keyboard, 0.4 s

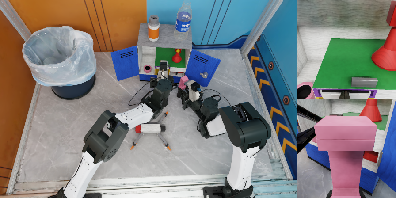R 162 778 469, -51 8 86, 86 0 51, 26. L 66 724 538, 8 12 99, 100 -1 -8, 0. Camera 860, 0 88 47, 100 0 0

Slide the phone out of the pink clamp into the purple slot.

R> x10 L> d1 r3 w2 l1
